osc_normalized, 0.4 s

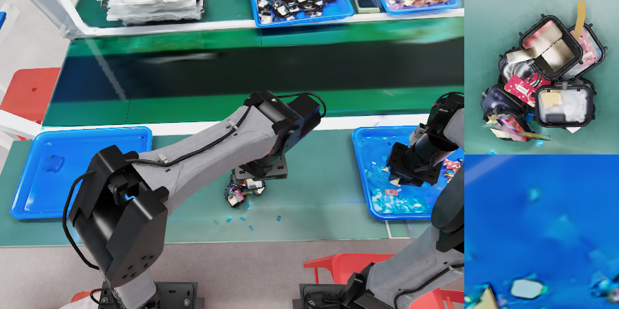R 280 -367 22, 0 0 -100, -48 -88 0, 20. L 257 -13 107, 12 14 -98, 17 -98 -11, 62. Camera -3 0 702, 46 5 -89, 2 -100 -5

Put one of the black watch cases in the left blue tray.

[-0.007, 0.076, 0.269, -0.011, -0.014, 0.207, 0.35, 0.046, -0.033, -0.248, -0.015, -0.060, -0.010, -0.36]
